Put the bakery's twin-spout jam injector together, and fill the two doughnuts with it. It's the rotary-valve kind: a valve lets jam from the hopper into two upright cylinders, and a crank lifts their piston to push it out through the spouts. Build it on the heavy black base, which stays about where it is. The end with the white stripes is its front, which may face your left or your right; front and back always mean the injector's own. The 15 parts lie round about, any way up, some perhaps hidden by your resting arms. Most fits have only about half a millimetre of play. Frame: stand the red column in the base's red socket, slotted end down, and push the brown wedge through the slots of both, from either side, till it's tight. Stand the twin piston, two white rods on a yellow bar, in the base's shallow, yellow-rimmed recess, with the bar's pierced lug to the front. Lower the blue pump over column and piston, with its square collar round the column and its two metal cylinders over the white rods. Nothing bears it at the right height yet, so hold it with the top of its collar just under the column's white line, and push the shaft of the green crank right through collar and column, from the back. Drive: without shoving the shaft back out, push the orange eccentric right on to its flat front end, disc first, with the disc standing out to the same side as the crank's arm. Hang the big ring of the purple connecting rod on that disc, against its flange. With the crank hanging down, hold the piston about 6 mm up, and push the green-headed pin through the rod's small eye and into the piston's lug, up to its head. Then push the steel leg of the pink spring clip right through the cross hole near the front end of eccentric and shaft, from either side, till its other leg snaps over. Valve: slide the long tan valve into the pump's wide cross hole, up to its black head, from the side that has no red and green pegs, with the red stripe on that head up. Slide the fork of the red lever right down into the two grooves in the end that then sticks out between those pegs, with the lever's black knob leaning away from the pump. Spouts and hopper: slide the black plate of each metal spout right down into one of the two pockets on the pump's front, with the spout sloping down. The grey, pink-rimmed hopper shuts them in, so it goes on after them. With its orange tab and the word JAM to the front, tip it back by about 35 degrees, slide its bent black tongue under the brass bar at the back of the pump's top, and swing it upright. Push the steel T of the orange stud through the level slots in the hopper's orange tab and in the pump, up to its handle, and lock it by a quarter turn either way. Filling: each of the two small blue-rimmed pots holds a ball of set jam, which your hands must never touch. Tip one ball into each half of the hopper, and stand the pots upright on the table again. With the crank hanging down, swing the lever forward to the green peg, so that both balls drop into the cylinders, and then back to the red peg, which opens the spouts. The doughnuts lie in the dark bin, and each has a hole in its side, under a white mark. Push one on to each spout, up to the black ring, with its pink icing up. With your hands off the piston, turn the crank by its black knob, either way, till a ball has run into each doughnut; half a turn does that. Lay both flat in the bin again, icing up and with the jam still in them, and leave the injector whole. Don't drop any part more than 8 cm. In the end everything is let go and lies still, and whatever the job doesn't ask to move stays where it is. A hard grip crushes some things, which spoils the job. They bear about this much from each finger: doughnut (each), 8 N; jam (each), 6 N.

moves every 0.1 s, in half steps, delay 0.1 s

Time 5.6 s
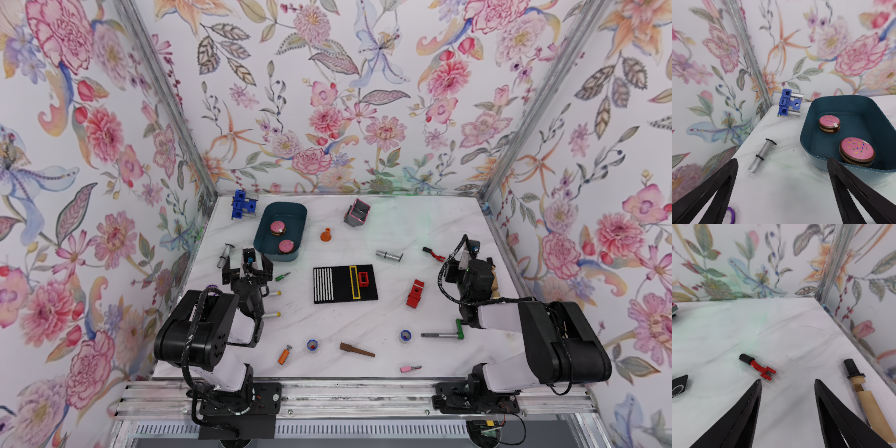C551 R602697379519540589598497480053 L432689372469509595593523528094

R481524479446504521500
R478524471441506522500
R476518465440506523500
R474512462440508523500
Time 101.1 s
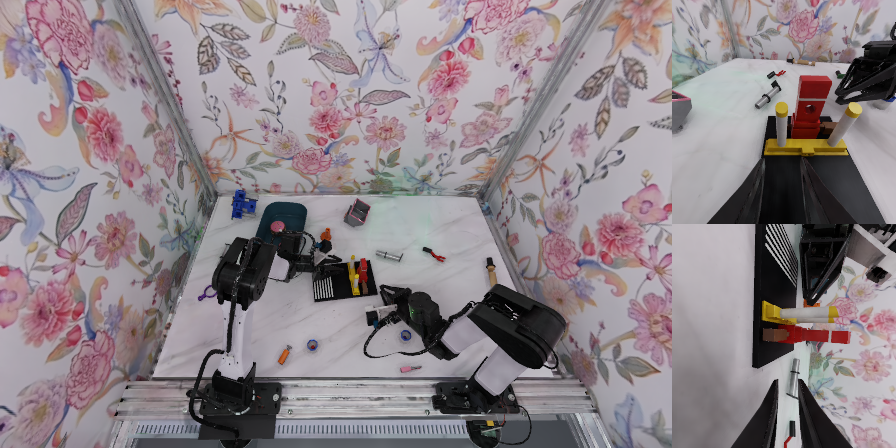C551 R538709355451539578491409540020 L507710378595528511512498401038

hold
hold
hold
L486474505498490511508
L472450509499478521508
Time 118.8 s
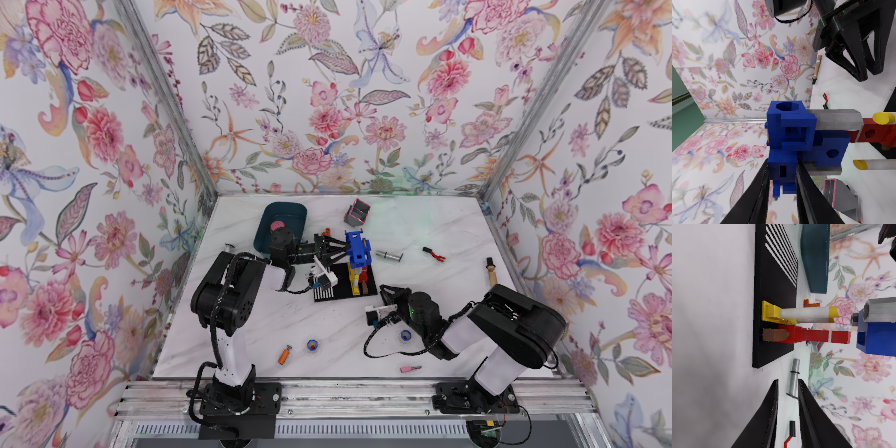C551 R538709355451539578492409540019 L511674370599500514500600502026

hold
hold
hold
hold
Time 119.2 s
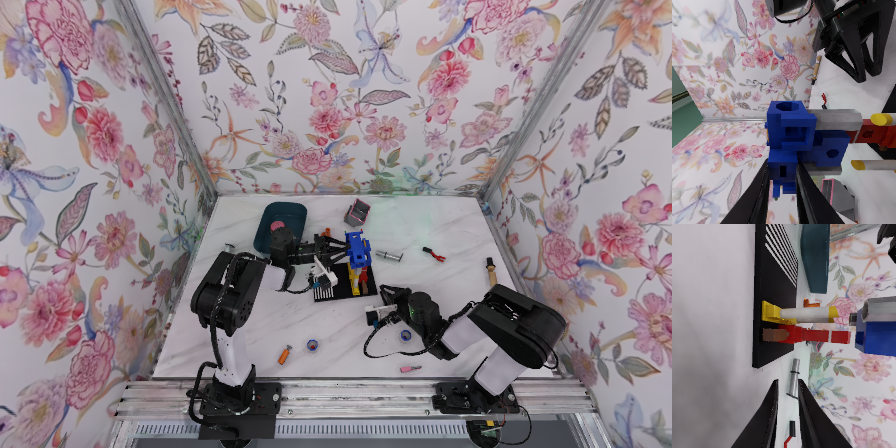C551 R538709355451539578492409540019 L511674370599500514500600500026

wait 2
L498506501
L497510502
L497514502
L497514502
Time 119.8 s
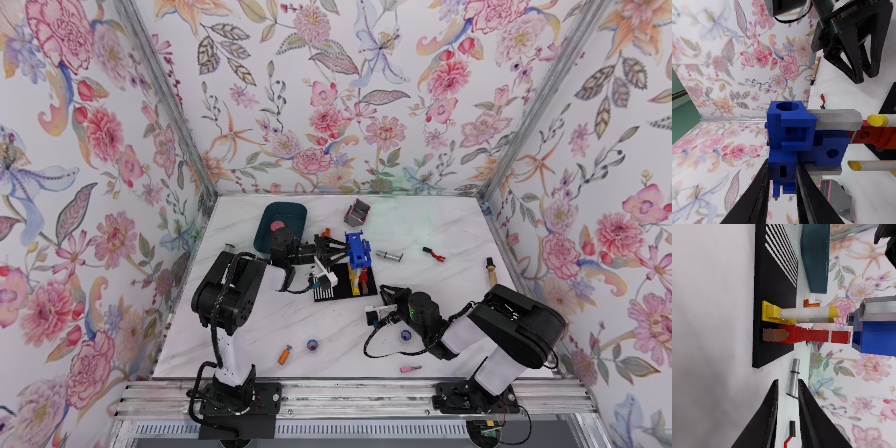C551 R538709355451539578492409540019 L511676370599501514499600497026

L497506502
L497498502506500498490
L497496502
L497496502
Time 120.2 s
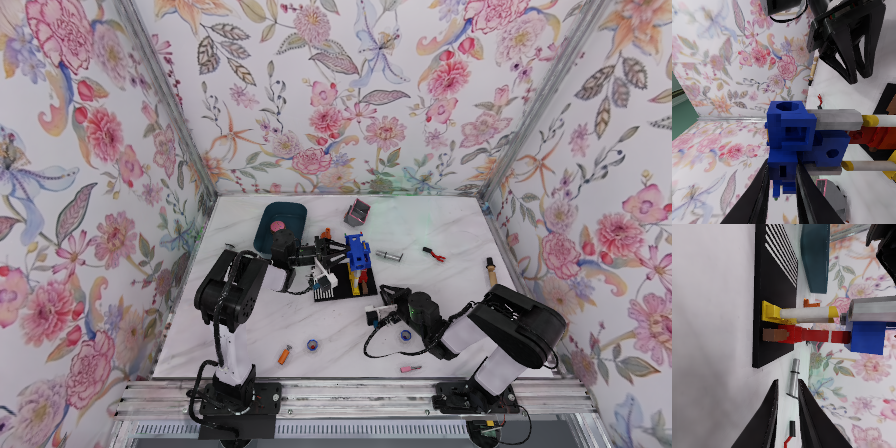C551 R538709355451539578492409540019 L511677370599501514499600497026

L497496502
L497496502
L498494501
L499494498
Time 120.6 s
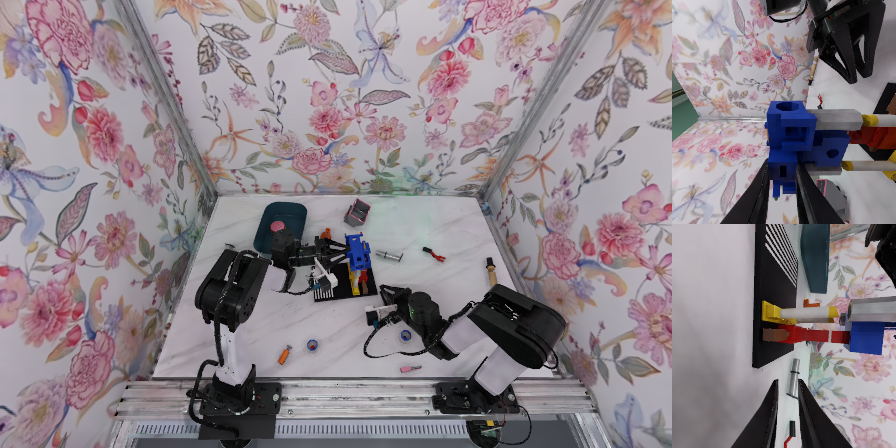C551 R538709355451539578492409540019 L511677371599501513500600498026

L499496498
hold
hold
hold
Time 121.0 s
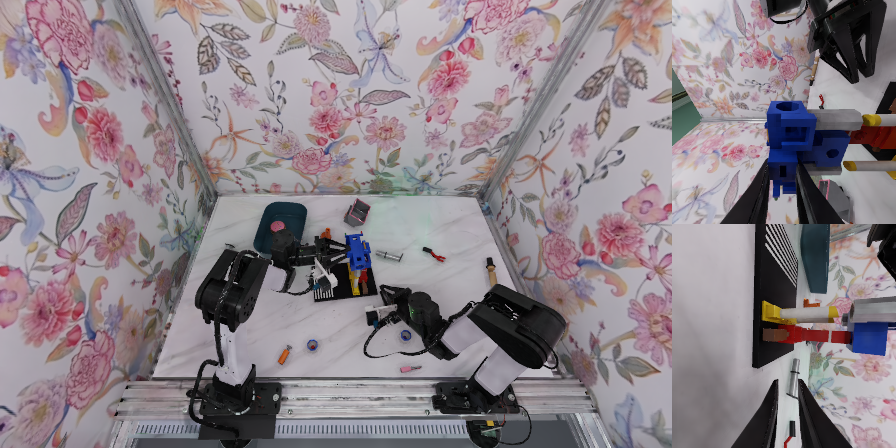C551 R538709355451539578492409540019 L512677370599500513500600500026

hold
L498504501
L498510501
L500514503
L500518503
L498512501
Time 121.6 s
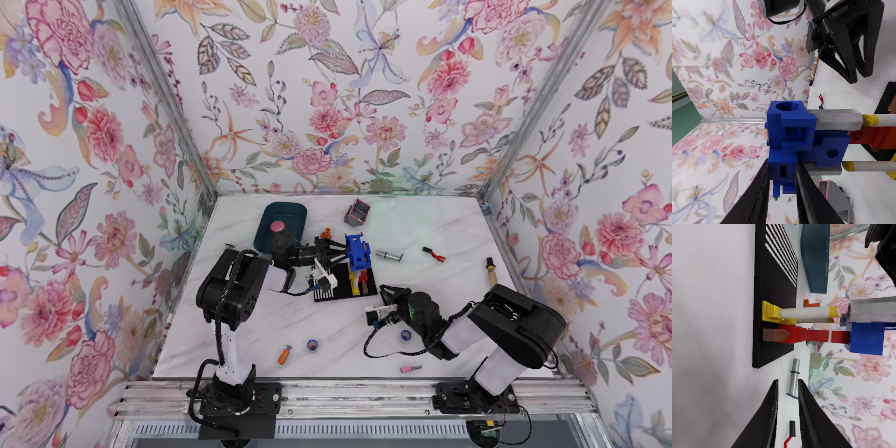C551 R538709355451539578492409540019 L511678370599500513500600500026

L500508500
L500506503
L500504503
L500504503
L500504503
L500504503
hold
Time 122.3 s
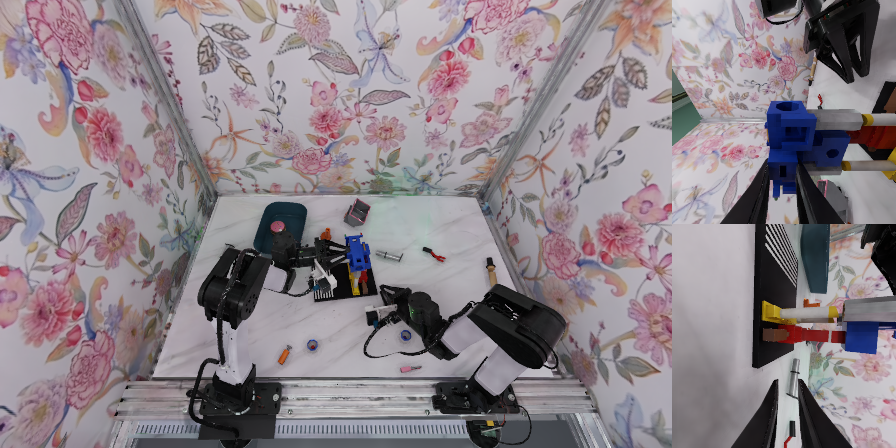C551 R538709355451539578492409540019 L511679370599500513500600500026

hold
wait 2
L500504500500498500506
L502510499
L503516498
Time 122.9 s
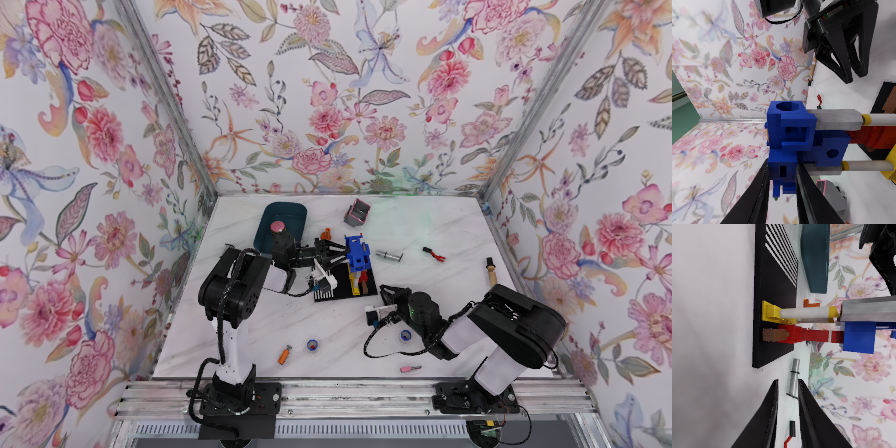C551 R538709355451539578492409540019 L511679370599500513500600499026

L503518498
L503514498
L502506499
hold
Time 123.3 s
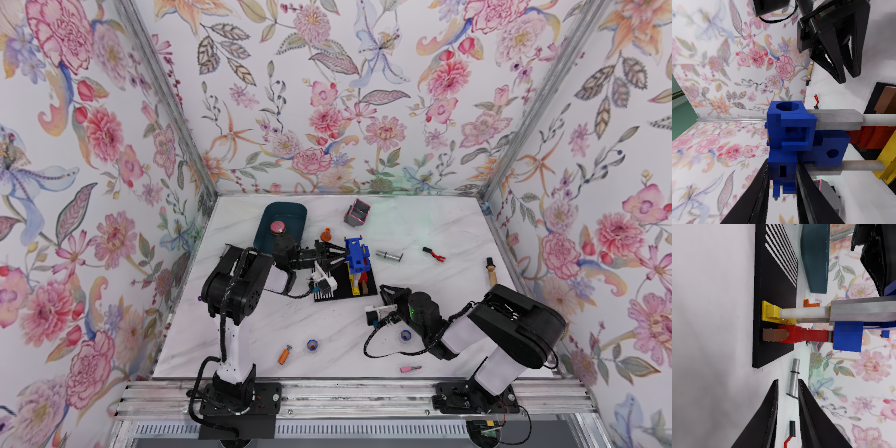C551 R538709355451539578492409540019 L511682371599500513500600498026

hold
hold
hold
L502506499
